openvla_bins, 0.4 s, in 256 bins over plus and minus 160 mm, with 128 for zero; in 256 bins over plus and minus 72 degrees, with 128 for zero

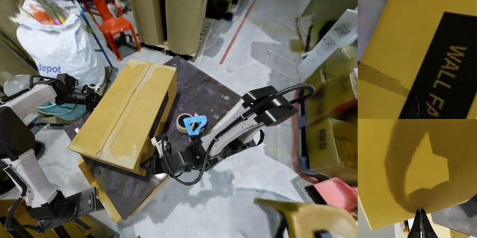R -140 182 537, -91 16 38, 41 28 87, 0. L -362 -88 693, 88 6 48, 39 -68 -62, 0. Camera 700, 0 -49 -87

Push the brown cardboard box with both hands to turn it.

82 113 136 137 138 141 1 150 92 150 127 131 128 0
